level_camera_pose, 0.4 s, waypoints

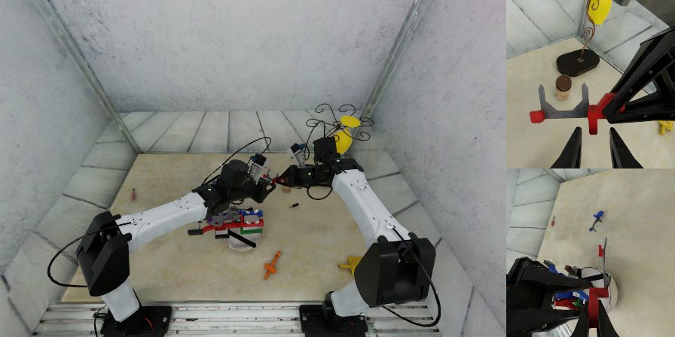R 93 545 423, -73 61 31, 69 64 34, 8. L 62 561 417, 76 42 49, 63 -31 -72, 23. Camera 792, 0 75 66, 100 0 0
R523636356427561531569564534008 L515640354576542549563469428023

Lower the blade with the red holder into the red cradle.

R532639356442575532576535555000 L507635346575539554565474429024
